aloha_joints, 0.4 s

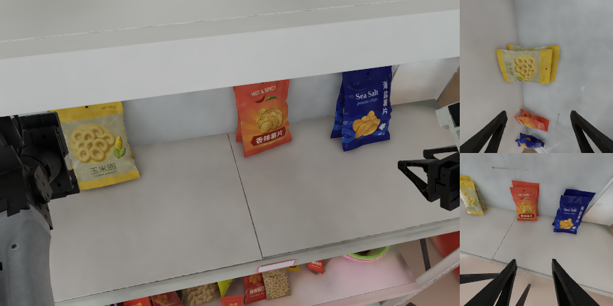R joints -41 50 60 -61 -49 -43, 232 -262 278, 80 30 -52, 35 -94 0, 53. L joints 25 61 59 -32 15 -81, 321 331 268, 83 11 -54, 54 8 84, 92. Camera -63 69 682, 64 -5 -76, -8 -100 0
[0.435, 1.060, 1.030, -0.564, 0.255, -1.415, 0.99, -0.715, 0.878, 1.051, -1.070, -0.851, -0.753, 0.57]

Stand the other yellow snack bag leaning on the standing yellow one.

done
